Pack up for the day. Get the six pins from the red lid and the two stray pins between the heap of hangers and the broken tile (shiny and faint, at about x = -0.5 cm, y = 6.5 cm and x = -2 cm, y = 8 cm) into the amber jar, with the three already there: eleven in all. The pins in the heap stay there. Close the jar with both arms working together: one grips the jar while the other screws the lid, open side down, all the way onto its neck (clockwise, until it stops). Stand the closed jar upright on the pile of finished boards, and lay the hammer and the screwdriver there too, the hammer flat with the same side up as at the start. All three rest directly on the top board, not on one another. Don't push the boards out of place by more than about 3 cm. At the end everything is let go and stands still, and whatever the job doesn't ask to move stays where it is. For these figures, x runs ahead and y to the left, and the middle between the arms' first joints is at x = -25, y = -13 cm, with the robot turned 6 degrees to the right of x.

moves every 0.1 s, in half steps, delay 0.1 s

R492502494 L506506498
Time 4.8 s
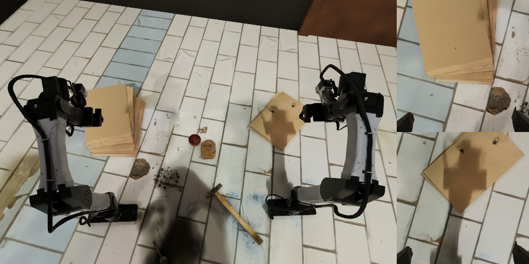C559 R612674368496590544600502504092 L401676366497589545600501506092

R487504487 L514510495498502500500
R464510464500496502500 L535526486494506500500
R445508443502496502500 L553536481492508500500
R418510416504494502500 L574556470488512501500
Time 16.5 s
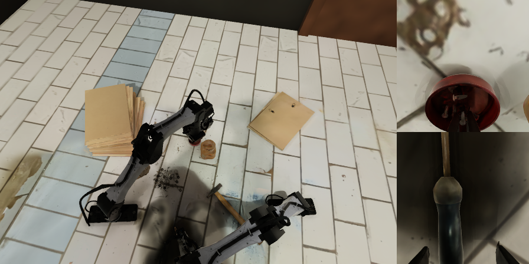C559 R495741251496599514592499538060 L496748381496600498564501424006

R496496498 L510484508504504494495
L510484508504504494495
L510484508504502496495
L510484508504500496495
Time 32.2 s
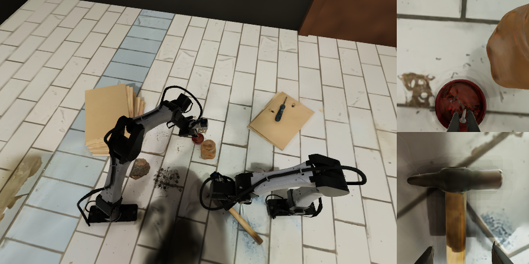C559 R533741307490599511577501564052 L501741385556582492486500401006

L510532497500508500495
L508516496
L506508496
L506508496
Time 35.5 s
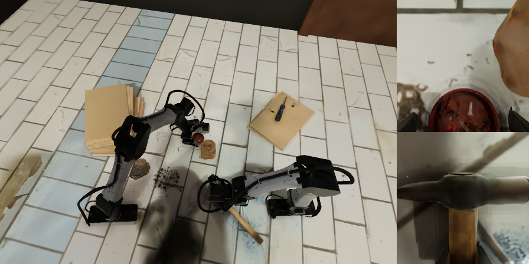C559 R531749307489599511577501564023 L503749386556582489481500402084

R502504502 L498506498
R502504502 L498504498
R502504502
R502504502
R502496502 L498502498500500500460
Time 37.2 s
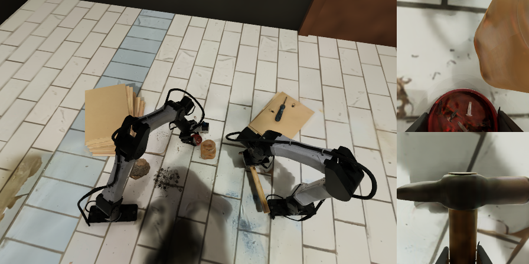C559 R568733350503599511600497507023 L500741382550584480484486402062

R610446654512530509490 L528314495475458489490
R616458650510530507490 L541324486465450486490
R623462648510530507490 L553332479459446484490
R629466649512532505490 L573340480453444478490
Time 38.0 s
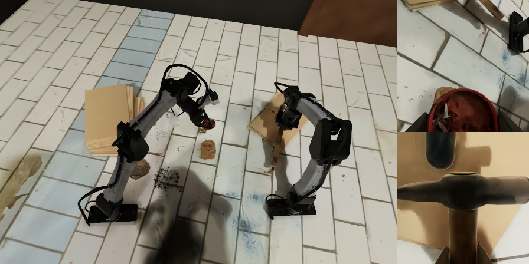C559 R609733393507599508591497458023 L516701377569568476521449417062

R649494632516540499490 L578382466429446476490
R634504617516538499490 L561374447425448478490
R621510604516536497490 L551356441429450474490
R586506578514528497490 L535358440437456477490
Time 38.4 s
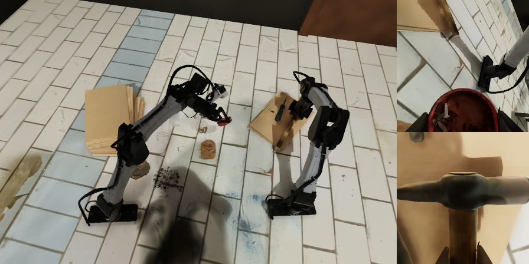C559 R632741411508599507579497439023 L532691375584550479531425442062

R563500561514520497490 L525376445443462481490
R540486542512512497490 L512410463456470490490
R531488526510508497490 L501438478468476496490
R525488517508504496490 L494452494484482497490
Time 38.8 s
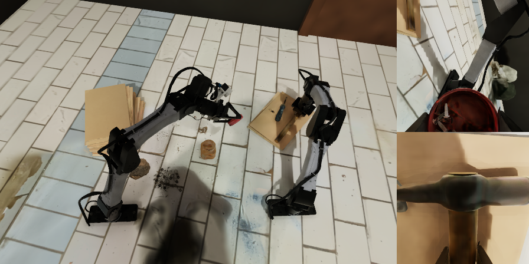C559 R638745419509599508573498432023 L539677367591537482530411467062

R523488513508504496490 L490450499496486496490
R525488513508504496490 L488446497502490494490
R525488513508504496490 L488444497506494492490
R523488513508504496490 L488444495508494492490
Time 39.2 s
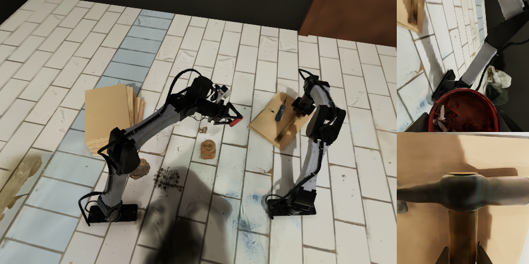C559 R638745419509599508573498432023 L539678367591538483534409476062

R523488513506504496490 L488444495508494492490
R523488513506504496490 L490448495508496492490
R519490511506502498490 L494466498506498494490
R512490507 L500490500
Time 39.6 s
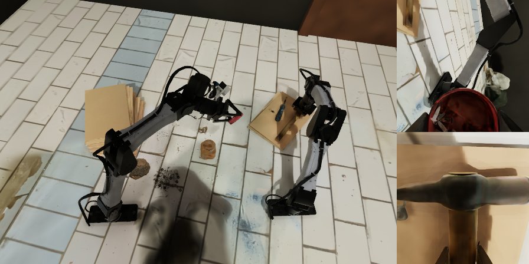C559 R640745420510599509572499430023 L538672366592536486531409473062

R506490504 L504504502
R502490504 L504506502
R500490504 L502506502
R498490502 L502506502
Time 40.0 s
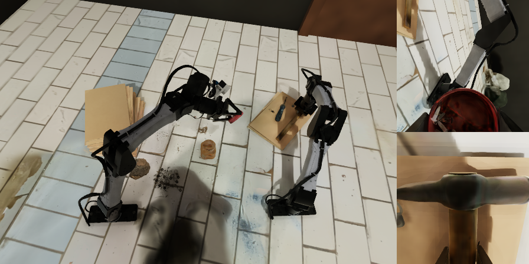C559 R641745420510599510571500429023 L538671366593535487531409473062

R498490502 L502506502
R498492502 L502506502
R498492502 L502506502
R496492500 L502504502
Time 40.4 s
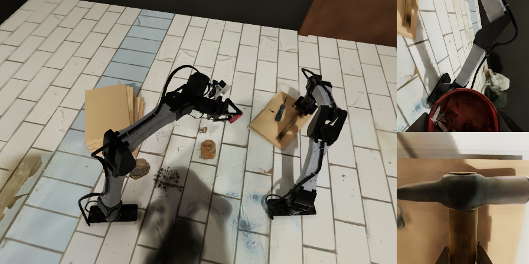C559 R642745421511599510571500429023 L538670366593535487531409473062

R496494500 L502504502
R496494500 L502504502
R496494500 L502504502
R496494500 L502504502
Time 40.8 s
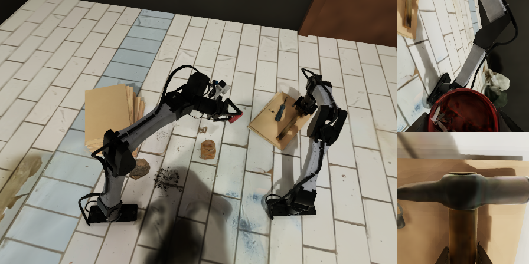C559 R642745421511599510571500430023 L538671366593535487531409473062

R496494500 L502504502
R496494500 L502504502
R496494500 L502504502
R498494500 L502504502
R498494500
R498494500
R498494500
R498494500 L500496500
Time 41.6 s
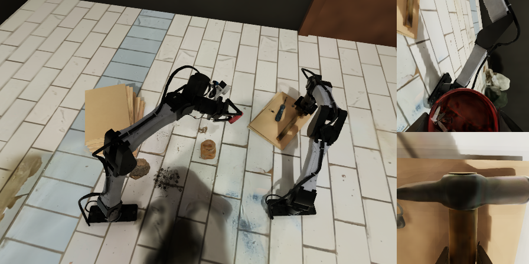C559 R642745421511599510571500430023 L538671366592536487531409473062

R498496500 L500496500
R498498500 L500494498
R498500500 L500496500
R498500500500500500521
R498500500500500500521
R498492500500500500517
R498484500500500498500
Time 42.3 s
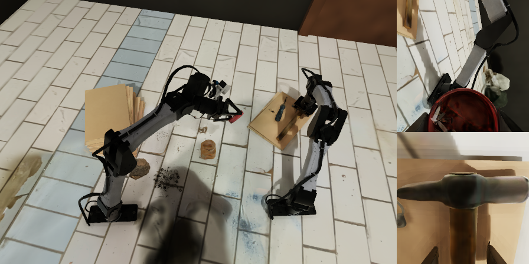C559 R642745421511599511571500430043 L538671367593535487531409473062

R492456494506492494540
R489428489515486489540
R476396469523474479521
R464386454529464473500
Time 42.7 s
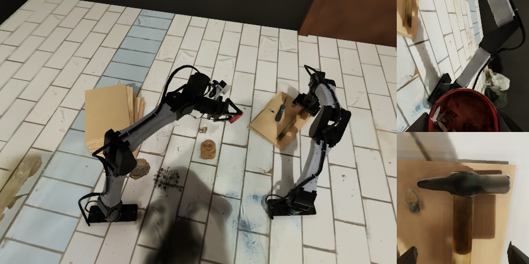C559 R641732420515596522575504434084 L538671367593535487531409473062

R445388435532454470500
R438396425532450468500
R430410416532448470500
R424420418533446472500
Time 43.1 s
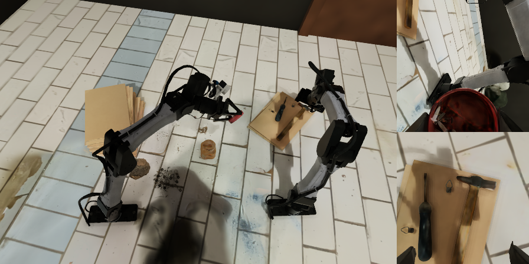C559 R633706410522582553589505454085 L538671367593535487531409473062

R414430418535446478500
R404436419537444482500
R394444422539442488500
R386452424540440492500
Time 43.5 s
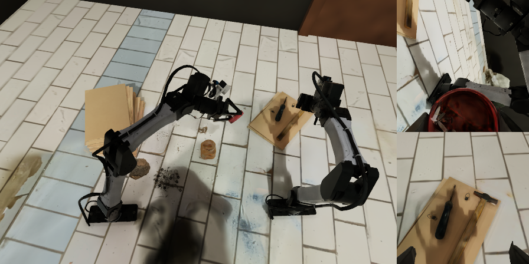C559 R622688397518562577597502476085 L538671367593535487531409473062

R376464426540440496500
R368474427540440500500
R359486429538440506500
R355496431538442510500
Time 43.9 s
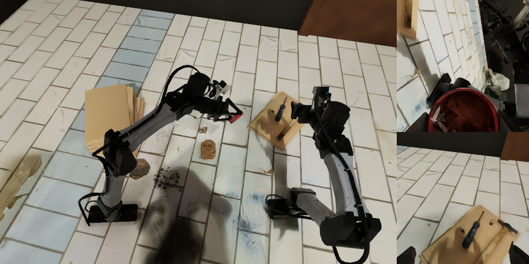C559 R604673382495531595600499506085 L538671366593535487531409473062

R351516432535442514500
R351530436533444518500
R351550442529448524500
R352568450523452525500
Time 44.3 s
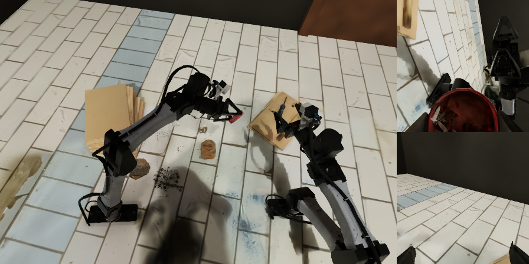C559 R579664368460494592592496540085 L538671366593535487531409473062

R364586465517458525500
R373594479513464523500
R390606502501474514500
R401612515492478504500
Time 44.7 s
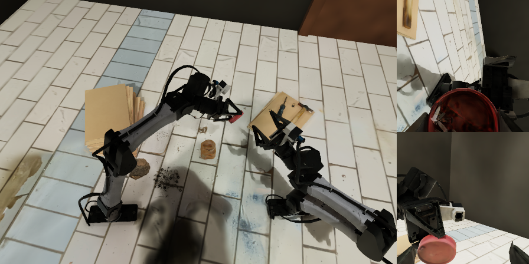C559 R553665357440457567575497566085 L538671366593535487531409473062

R435590521486488497500
R457574520484492493500
R479550511488496493500
R486546507488498493500
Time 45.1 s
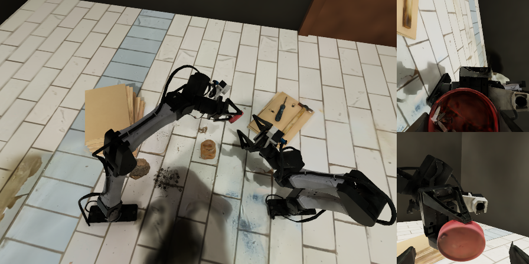C559 R545672359437456564572498570085 L538671366593535487531409473062

R488542505488498493500
R488542507488498493500
R490542507488498493500
R490542507488498493500
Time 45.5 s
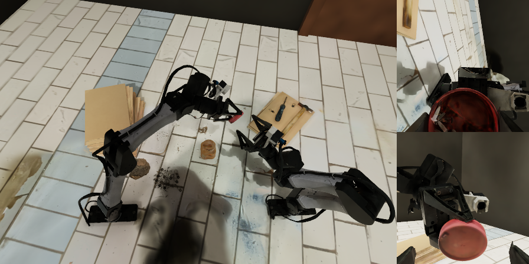C559 R545673360436457564571498570085 L538671366593535487531409473062

R494534506488498495500
R496524502492498498500
R498514502
R498512502
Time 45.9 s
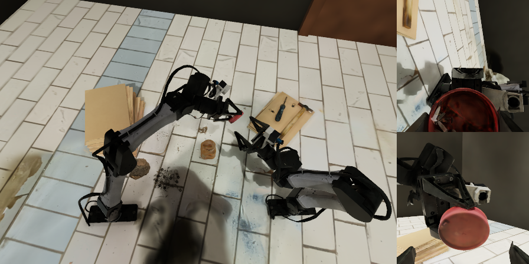C559 R544676360435461565571499571085 L538671366593535487531409473062

hold
hold
hold
hold
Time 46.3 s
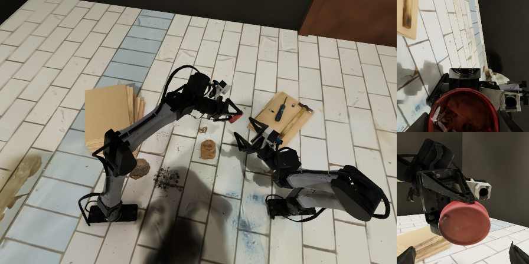C559 R544677360435462565571500571085 L538671366593535487531409473062

R498498504500502498500
R493498510502504496500
R483492519504508496500
R475486529506508494500
R472466533508508496500
R472452533512506501500
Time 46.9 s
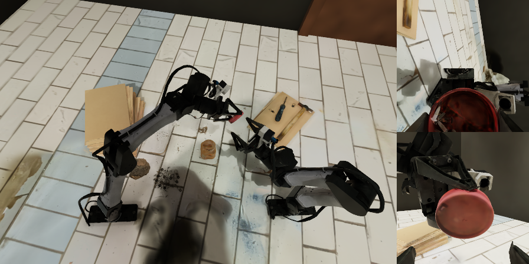C559 R541679363435465567572500569085 L538671366593535487531409473062

R477458525510504501500
R481468521508504498500
R489470511508504500500
R492472510508502500500
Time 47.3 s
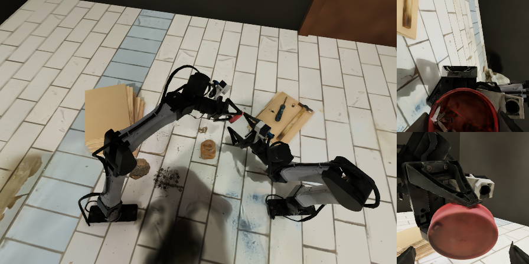C559 R538677366436465568573499569085 L538671366593535487531409473062

R494476508508502500500
R494474506508502500500
R494474506508502500500
R496472506508502500500
